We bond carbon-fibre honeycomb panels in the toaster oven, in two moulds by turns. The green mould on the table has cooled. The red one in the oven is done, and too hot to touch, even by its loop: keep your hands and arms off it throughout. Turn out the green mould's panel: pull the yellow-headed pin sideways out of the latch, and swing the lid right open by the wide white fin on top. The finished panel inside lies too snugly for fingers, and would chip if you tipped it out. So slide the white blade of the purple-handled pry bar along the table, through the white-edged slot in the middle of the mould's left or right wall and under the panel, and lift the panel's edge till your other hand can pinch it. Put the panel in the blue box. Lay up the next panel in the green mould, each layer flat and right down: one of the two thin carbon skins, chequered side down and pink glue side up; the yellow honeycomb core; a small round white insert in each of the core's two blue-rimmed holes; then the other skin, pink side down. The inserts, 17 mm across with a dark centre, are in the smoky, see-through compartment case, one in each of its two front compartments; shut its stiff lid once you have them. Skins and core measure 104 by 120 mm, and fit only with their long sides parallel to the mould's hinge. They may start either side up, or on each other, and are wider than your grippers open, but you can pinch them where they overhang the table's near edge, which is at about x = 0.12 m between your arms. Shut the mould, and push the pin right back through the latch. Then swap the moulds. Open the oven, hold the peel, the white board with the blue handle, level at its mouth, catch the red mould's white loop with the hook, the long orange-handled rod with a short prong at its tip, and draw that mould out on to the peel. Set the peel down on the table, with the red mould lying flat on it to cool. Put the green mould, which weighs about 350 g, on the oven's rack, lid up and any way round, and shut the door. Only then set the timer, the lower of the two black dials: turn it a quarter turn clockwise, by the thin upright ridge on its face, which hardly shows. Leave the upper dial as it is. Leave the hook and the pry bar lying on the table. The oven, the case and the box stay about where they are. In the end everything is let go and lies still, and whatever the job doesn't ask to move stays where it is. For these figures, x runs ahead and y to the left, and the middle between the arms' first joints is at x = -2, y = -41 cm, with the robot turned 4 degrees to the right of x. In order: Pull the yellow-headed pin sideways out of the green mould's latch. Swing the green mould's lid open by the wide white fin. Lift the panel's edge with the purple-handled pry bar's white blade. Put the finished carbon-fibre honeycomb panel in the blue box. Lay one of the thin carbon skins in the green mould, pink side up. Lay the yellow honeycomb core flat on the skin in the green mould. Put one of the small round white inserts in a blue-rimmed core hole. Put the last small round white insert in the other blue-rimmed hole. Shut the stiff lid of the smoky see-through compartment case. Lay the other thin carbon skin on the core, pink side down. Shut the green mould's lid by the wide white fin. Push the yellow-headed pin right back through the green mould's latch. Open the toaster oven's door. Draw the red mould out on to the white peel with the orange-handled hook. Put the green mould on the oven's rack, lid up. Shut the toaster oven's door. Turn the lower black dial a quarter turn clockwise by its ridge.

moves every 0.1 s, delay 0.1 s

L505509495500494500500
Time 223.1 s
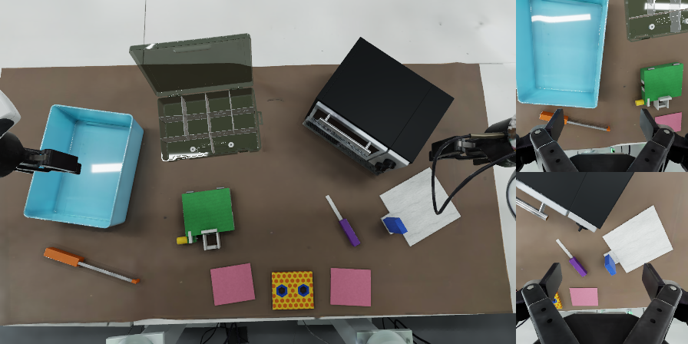C582 R603642278498600500600502492087e610585159 L408638272506600496600494497088e407585156

L510518489500487501500
L517529483500480501500
L522536476500476501500
L518527476501481501500
L518527472501480501500
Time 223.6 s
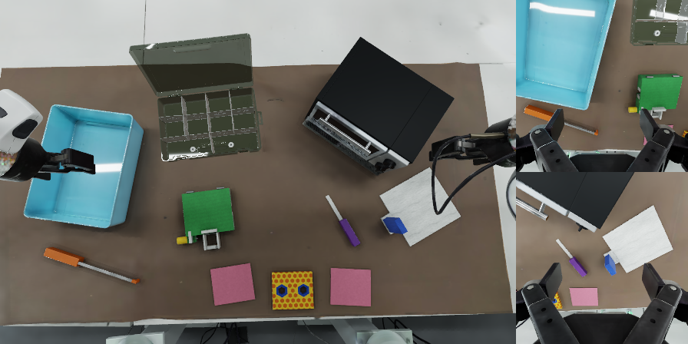C582 R603643278498600500600502492087e610585159 L413648270506600496598495517088e408585153

L519527470502477501500
L516521474502481501500
L519525473502480501460
L520528472502478501460
L517522476502482500460
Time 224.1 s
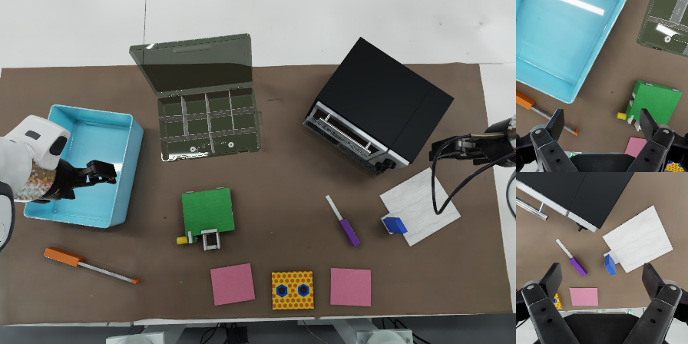C582 R603643278498600500600502492087e610585159 L417657264504600497593497538079e409584147

L518526474501480500470
L520528472501478500487
L517521477502481500493
L520524475502480500500
L521526473502477500500
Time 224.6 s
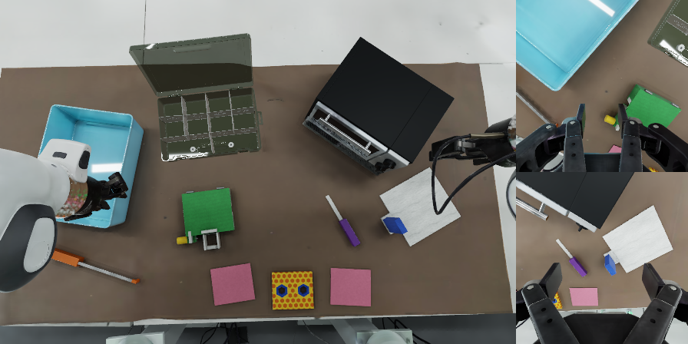C582 R603643278498600500600502492087e610585159 L423668258502600498580500560040e411583141

L518521477502481499500
L519524474502480499500
L520527473502478499500
L517520477502482499500
L519524475502480500500
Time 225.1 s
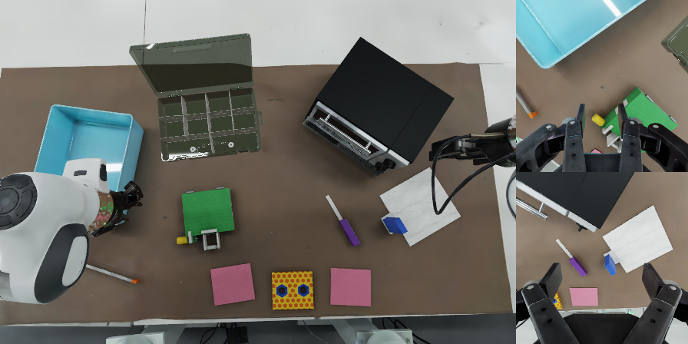C582 R603643278498600500600502492087e610585159 L429678252501600498564500577040e412583138

L520526474502477500500
L517520477502481500500
L518523475502480500500
L519525474502477500500
L516519478502481499500
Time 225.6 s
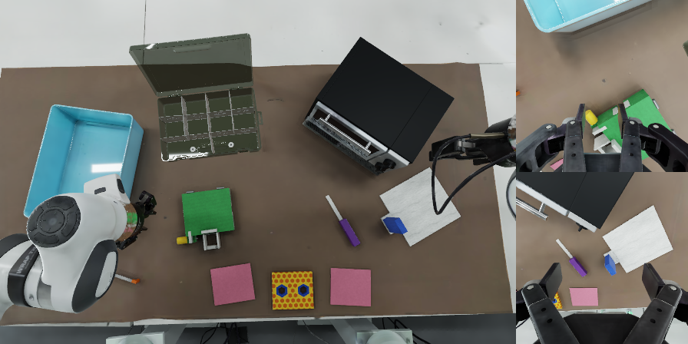C582 R603643278498600500600502492087e610585159 L435689245500600499541501591040e414583135

L517523476502480499500
L518525475502477500500
L514519479502481500500
L516521477502481500500
L515520479502481500500
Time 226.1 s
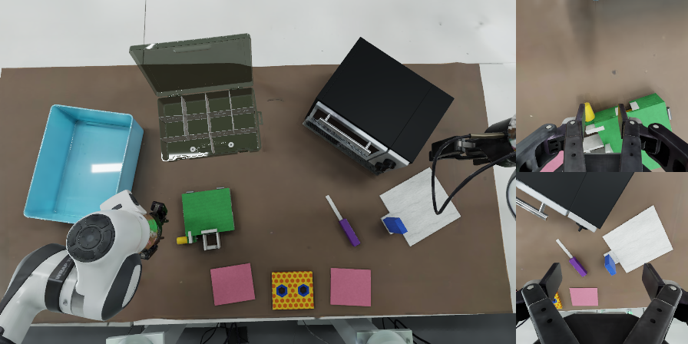C582 R603643278498600500600502492087e610585159 L442699239498600499519501598040e416583134

L514520480501481500500
L513519481501483500500
L511516484501485499500
L509513487501487499500
L508511490501489499500
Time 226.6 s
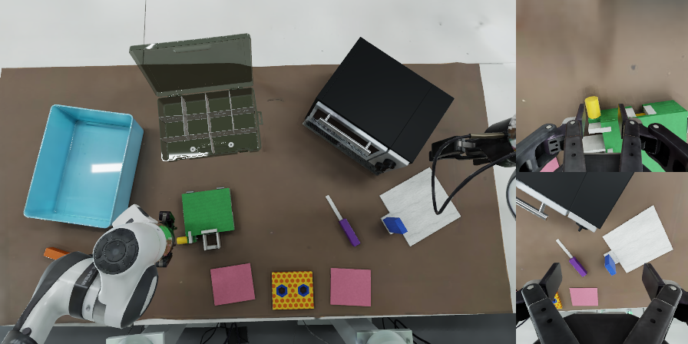C582 R603643278498600500600502492087e610585159 L446705234497600499502501600040e417583134

L507509492501490499500
L507509493501491499500
L507509493501492499500
L507509493500493499500
L506507494500494499500
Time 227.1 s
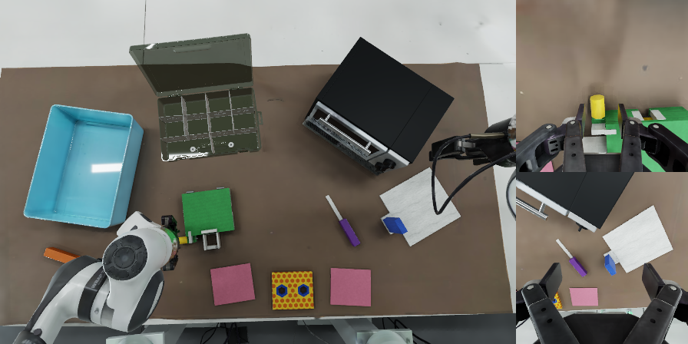C582 R603643278498600500600502492087e610585159 L448709232496600500492500600040e418583134

L506506495500494498500
L505504497500495498500
L504503498500496498500
L503502498500497499500
L503502498
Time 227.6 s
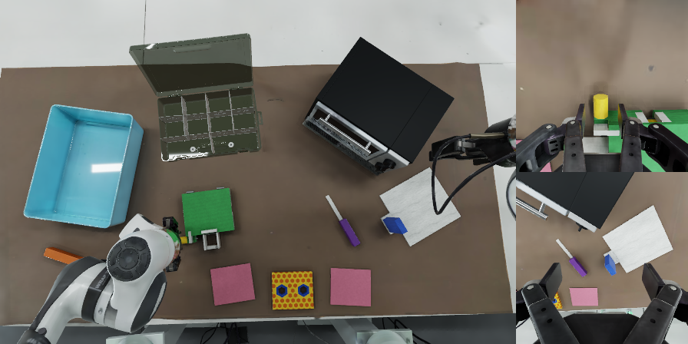C582 R603643278498600500600502492087e610585159 L448710231497600499489500599040e418583134

L503502498
L503502498
L503502498
L502501499
hold
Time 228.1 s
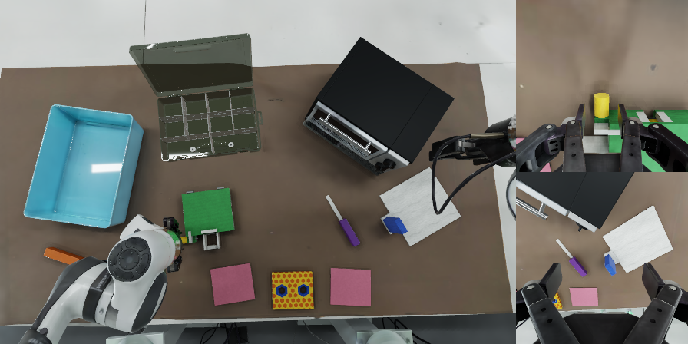C582 R603643278498600500600502492087e610585159 L449710230497600499487501599040e418583134

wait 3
L500506500
L500510499
L501514499
L501514499
L501511500
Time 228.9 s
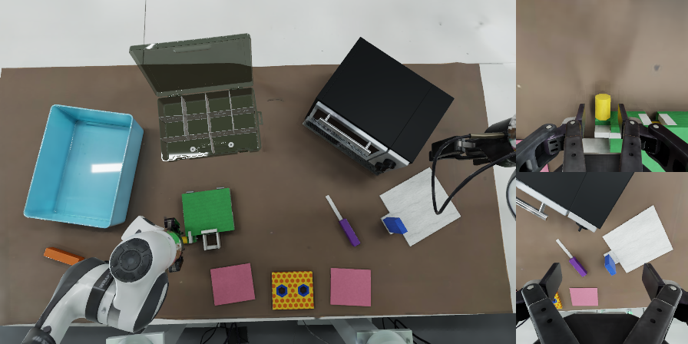C582 R603643278498600500600502492087e610585159 L449713230498600499486500599040e418583136

L500510501
L499509501
L498510501
L498509501
L498506501
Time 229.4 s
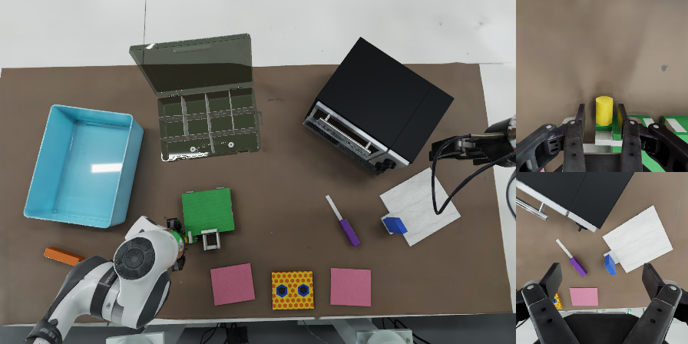C582 R603643278498600500600502492087e610585159 L450717230499600499486501599040e418584139

L497503502
L497501502
L497500502
L497500502
L497500502
L498500502
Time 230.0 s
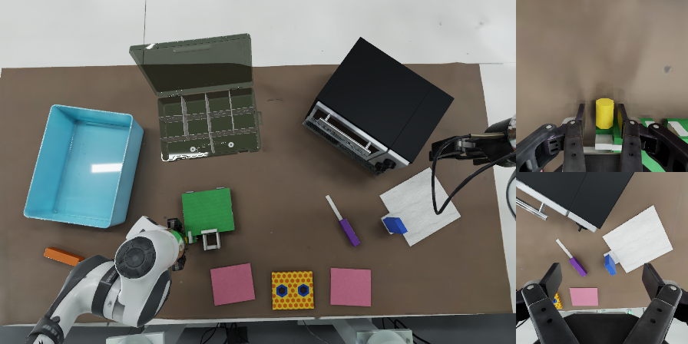C582 R603643278498600500600502492087e610585159 L450717230499600499486501599040e418584140

L498500501
hold
hold
hold
L500500501500500499460
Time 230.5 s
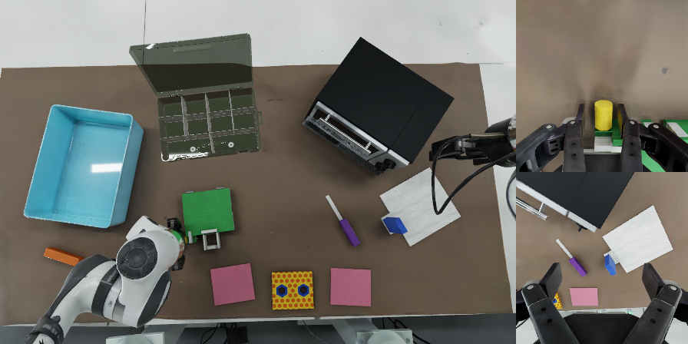C582 R603643278498600500600502492087e610585159 L449717230497600499487500599040e418584140

L500500501500500499460
L500500501500500499461
L501500500500500499477
L501500500500500499481
L501500500500500499481
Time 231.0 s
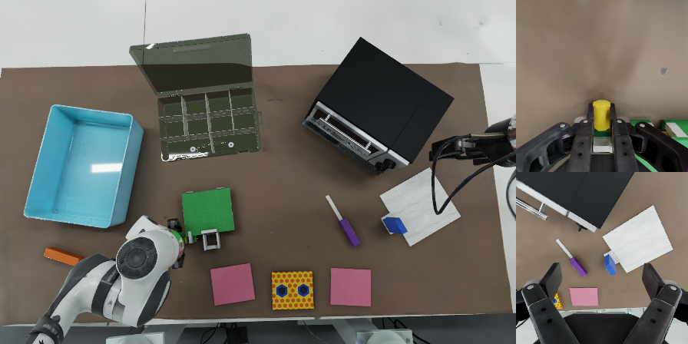C582 R603643278498600500600502492087e610585159 L449717230498600500486500599019e418584140

L501500499500500500481
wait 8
L498500499
L496500499
L491499498
L486499497
L480499497
L476499496
L472499494
L470498493
L469498492
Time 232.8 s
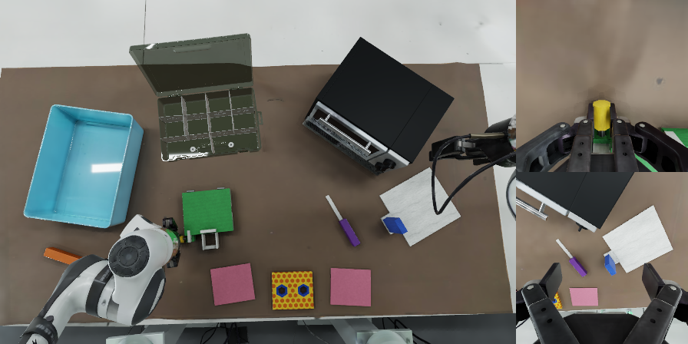C582 R603643278498600500600502492087e610585159 L445718231498600499486500599019e417583140

L470497492
L476497492
L480496493
L485495493502501500490
L485496492503501501490
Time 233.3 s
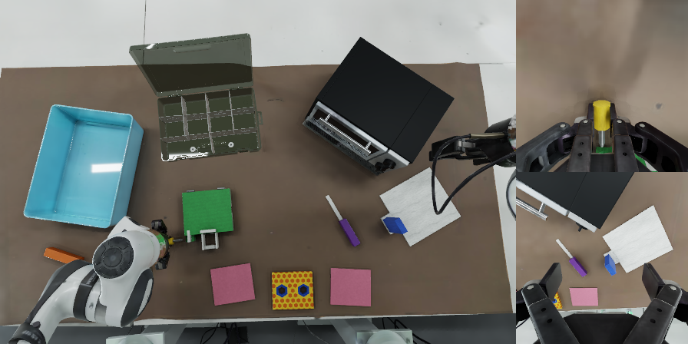C582 R603643278498600500600502492087e610585159 L438718229497600498486501599019e417583138

L485497492503501501490
L485497491503501502490
L486498492
L488500493
L490500495
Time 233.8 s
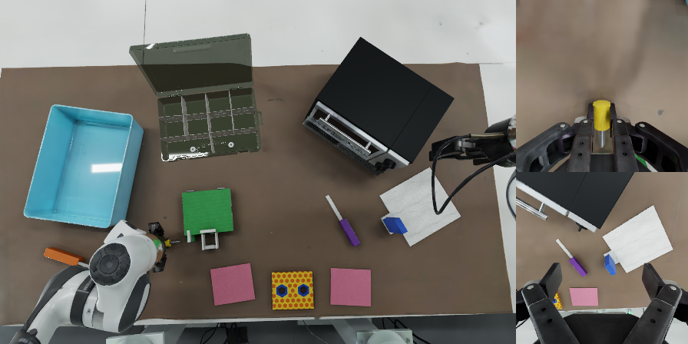C582 R603643278498600500600502492087e610585159 L436718228496600500486499599019e417583135

L491500495
L491500495501501501521
L491500495501501501521
L491500495501501501521
L491499496501501500513
